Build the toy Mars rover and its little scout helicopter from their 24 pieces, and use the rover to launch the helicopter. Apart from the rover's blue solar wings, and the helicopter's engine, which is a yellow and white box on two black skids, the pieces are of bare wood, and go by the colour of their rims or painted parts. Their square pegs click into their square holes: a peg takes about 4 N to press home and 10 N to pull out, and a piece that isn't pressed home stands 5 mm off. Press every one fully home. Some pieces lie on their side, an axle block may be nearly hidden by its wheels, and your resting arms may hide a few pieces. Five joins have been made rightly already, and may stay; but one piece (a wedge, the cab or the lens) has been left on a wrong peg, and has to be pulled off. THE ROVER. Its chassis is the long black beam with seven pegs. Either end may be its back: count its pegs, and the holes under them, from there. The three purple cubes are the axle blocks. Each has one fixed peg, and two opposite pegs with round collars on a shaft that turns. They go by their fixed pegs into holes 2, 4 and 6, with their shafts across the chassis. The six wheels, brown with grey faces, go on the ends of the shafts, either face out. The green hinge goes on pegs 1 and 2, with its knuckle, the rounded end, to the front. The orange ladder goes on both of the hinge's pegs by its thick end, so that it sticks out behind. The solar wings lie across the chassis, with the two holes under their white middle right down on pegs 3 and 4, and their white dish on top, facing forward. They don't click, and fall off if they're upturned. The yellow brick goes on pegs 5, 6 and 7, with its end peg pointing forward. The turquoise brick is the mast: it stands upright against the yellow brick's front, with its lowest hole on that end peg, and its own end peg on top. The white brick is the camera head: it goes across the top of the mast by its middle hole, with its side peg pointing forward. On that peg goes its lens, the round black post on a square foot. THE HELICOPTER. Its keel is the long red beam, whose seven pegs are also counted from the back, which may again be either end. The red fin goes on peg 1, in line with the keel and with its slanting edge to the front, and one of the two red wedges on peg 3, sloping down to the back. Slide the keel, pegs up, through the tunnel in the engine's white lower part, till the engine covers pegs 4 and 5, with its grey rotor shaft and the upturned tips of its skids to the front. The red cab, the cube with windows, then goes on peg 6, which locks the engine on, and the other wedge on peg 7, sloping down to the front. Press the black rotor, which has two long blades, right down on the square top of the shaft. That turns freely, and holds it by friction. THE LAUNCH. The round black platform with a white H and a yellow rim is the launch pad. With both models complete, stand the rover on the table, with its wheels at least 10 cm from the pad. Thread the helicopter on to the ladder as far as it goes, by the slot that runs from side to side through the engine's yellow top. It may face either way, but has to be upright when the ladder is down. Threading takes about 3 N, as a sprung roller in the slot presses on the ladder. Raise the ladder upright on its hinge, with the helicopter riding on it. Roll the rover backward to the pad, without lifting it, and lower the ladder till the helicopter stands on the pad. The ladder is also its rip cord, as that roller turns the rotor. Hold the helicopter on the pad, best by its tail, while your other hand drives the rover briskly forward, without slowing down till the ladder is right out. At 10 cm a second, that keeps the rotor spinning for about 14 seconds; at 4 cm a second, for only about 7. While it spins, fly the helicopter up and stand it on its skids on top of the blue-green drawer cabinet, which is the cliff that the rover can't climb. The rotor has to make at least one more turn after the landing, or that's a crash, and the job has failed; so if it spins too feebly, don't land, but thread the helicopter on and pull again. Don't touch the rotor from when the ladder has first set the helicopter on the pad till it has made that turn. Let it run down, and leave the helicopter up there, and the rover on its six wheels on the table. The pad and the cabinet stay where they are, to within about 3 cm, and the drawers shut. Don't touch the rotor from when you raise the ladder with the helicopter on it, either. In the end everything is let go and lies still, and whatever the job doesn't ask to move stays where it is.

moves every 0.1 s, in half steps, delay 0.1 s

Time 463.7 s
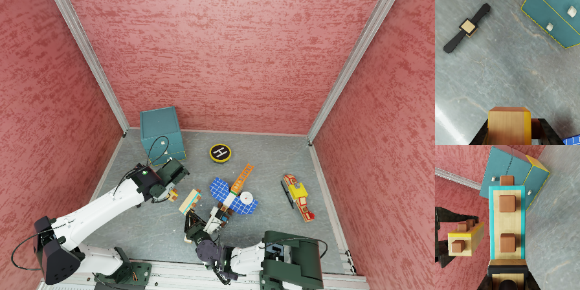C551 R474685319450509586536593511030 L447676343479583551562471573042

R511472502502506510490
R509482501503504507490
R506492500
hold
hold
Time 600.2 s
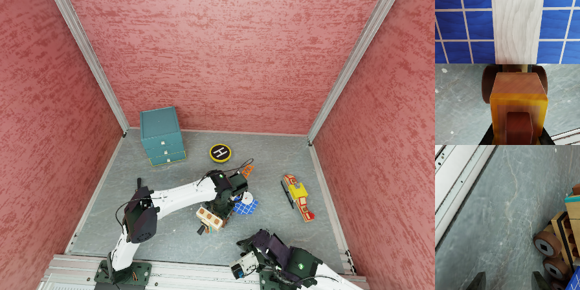C551 R522705292443576531464443574044 L504703323500600499582500443031

hold
L501500502
L501502504
L502504506
L502504506
L503504503
L503506501
L503506501
L503506501
L503504501
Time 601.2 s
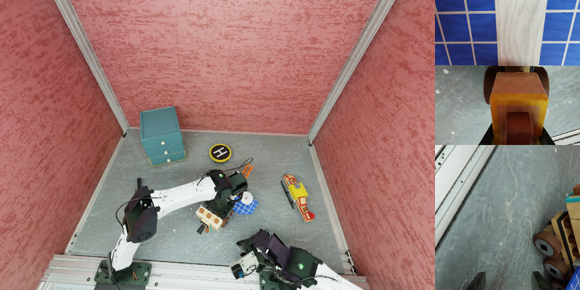C551 R522705292443576531464443574044 L504703324500600499582500443031

hold
hold
hold
L502502499
L503504501
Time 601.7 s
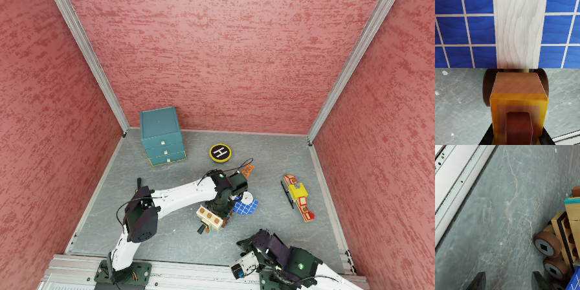C551 R522705292443576531464443574044 L504703324500600500582499443031

L502504499
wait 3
L500502500
hold
L500504500
L500506500
L497508499
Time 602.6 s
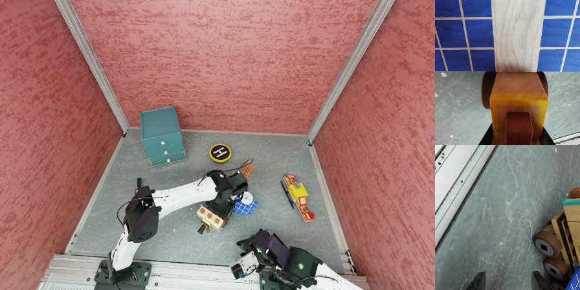C551 R522705292443576531464443574044 L505704325501600500582499443031

L497510499
L497510499
L495510498
L495510498
L495510498
L494510496
L494510496
L497508497
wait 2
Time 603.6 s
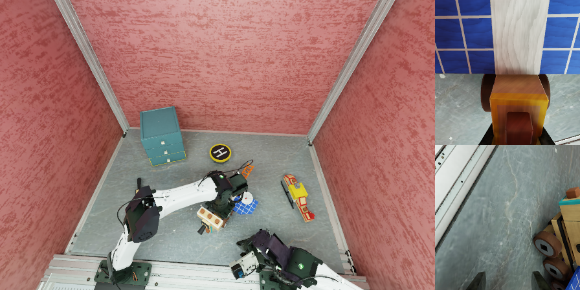C551 R522705292443576531464443574045 L504705324500600500582500443031

L494522496496500506490
L486544492494500511490
L479566489490500519490
L473584485486500525490
L470590484485500527490
L470586484486500525490
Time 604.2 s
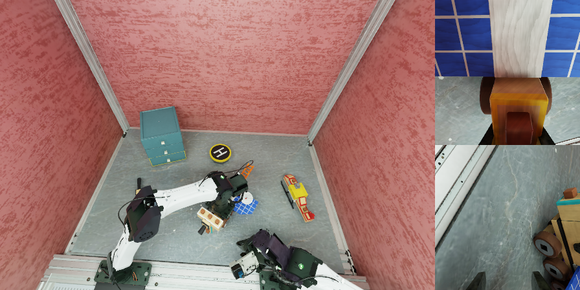C551 R522705292443576531464443574045 L504706324499600499582500443031

L470580484486500525490
L481544490492500514490
L494508496499500503490
L494510496
L492512497
L492512497
L492512497
L492512495
L492512495
L492512495
L492512497
L492512497
L492512497
L492512497
L492512497
L492512497
L495506498499500503515
L499502498500500500515
L500502500500500500514
hold
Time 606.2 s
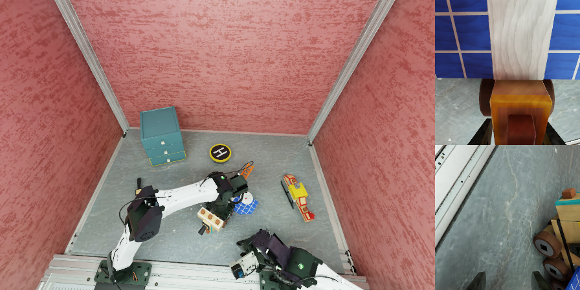C551 R522705292443576531464443574045 L504707324499600499582500443045

L503496501
L503496501
L503496501
L503496501
L503496501
L503496501
L503496501
L503496501
L503496501
L503496501
L503496501
L503476501500500500505
L503456501500500500505
L500442500
L492442495
L478422493499492503500
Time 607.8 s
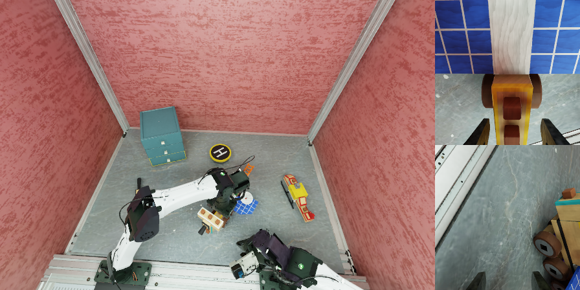C551 R522705292443576531464443574045 L506700326502600501582499443049

L470398494502484499500
L457388500508478486500
L444380505514474475500
L418378515519472471500
L409384525520470469500
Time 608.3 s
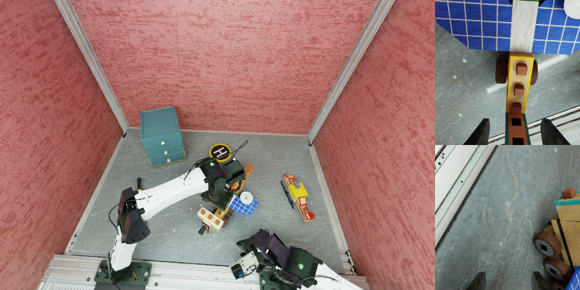C551 R522705292443576531464443574045 L501682326509600504587495451049

L410418528517472478500
L417448530513476489500
L425466527509480495500
L423478528506482500500
L413480525505482502500
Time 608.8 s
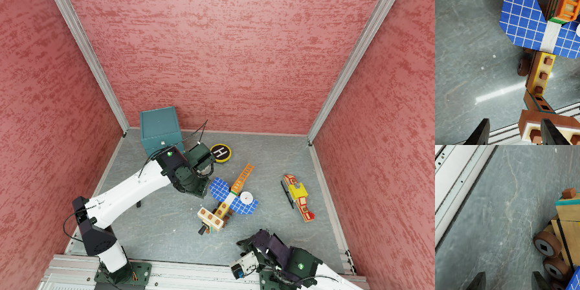C551 R522705292443576531464443574045 L483667332519597515593487467049

L407480521506484504500
L405486520503486507500
L402492519502488510500
L404498518500488511500
L405506515498490511500
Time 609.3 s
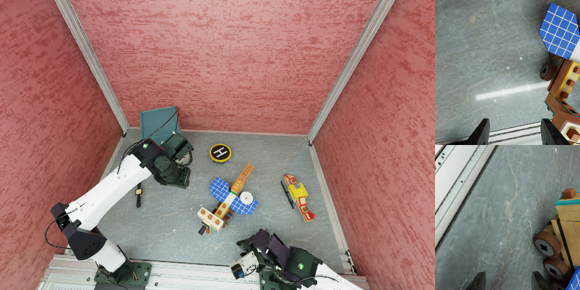C551 R522705292443576531464443574045 L465664339514597518597489479049

L405508515496490512500
L407510515496490512500
L409516514492492514500
L410522511490492513500
L410524511488492513500
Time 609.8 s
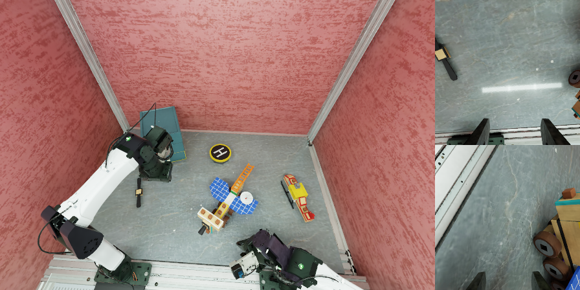C551 R522705292443576531464443574045 L449666344507599515599494489049

L413532512491492510500
L417540513494492507500
L420546516498492505500
L427544522503492503500
L433542526509494501500
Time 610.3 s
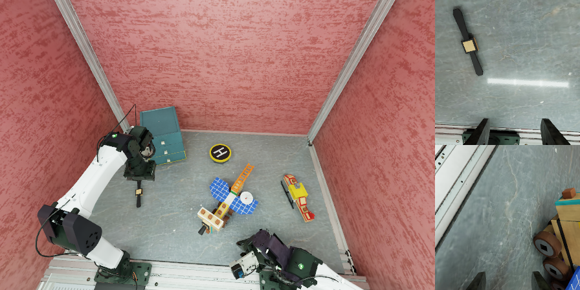C551 R522705292443576531464443574045 L429675347501600507600499501049

L435542525513492499500
L437546526513492501500
L442550527515490501500
L445552530515490501500
L451560528515490501500
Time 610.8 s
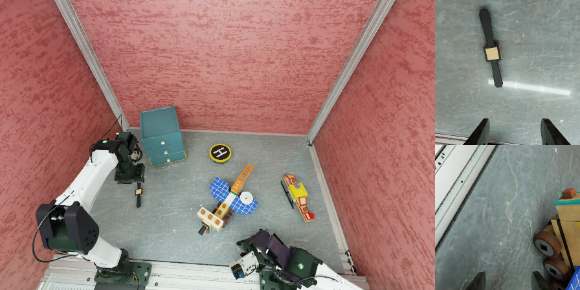C551 R522705292443576531464443574045 L417685350499600508600500510049

L458564529516488502500
L463564527513490501500
L476544526513492501500
L482542524513492501500
L490544519510494503500
